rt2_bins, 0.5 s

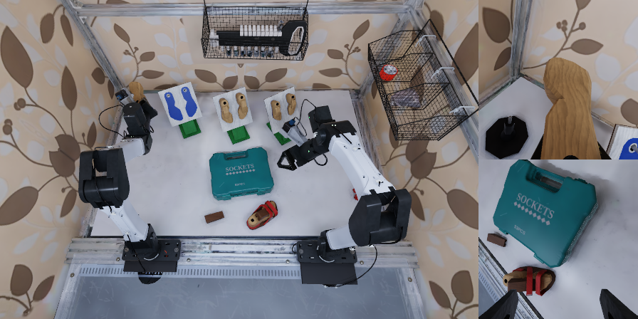R 279 -171 179, 9 53 -85, 59 -71 -38, 77. L 529 385 194, 93 27 -24, 35 -87 36, 34. Camera -122 -27 947, 47 3 -88, 1 -100 -2

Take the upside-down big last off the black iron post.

0 136 142 139 165 146 104 45 99 81 143 85 109 131 255
